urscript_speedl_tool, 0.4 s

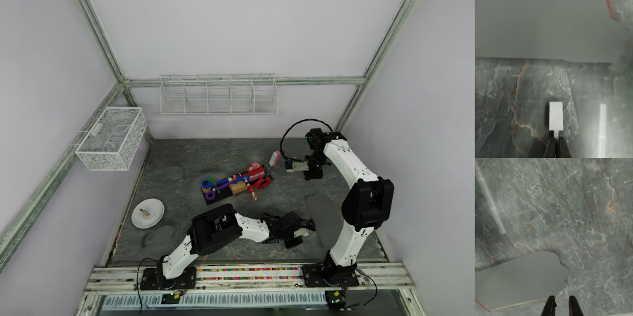R 318 710 479, -1 100 3, 18 -3 98, 12. L 277 854 271, 72 68 15, 20 0 -98, 3. Camera 871, 1 77 64, 100 -1 0

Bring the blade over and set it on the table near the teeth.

speedl(in_tool([0.001, 0.001, -0.001, 0.00, 0.00, 0.00]), a=5) # right
rq_move(220) # right
speedl(in_tool([0.000, 0.000, 0.000, 0.00, 0.00, 0.00]), a=5) # left
rq_move(255) # left
